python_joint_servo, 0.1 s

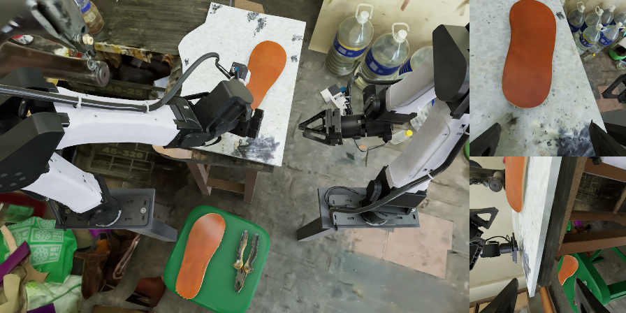R joints -7 110 27 -10 -68 -9, 211 -177 1, 9 92 -37, 7 -38 -92, 56. L joints -62 92 44 -1 -17 -34, 231 -11 71, 57 -41 -71, -42 -89 18, 91. Camera -117 2 716, 34 1 -94, 0 -100 -1
right.servo_j([-0.119, 1.928, 0.477, -0.179, -1.182, -0.164])
right.gripper.move(0.056)
left.servo_j([-1.077, 1.607, 0.767, -0.016, -0.301, -0.588])
left.gripper.move(0.091)

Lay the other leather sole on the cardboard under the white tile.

right.servo_j([-0.163, 2.223, 0.672, -0.104, -1.412, -0.089])
left.servo_j([-0.988, 1.825, 0.929, 0.144, -0.384, -0.293])
left.gripper.move(0.092)
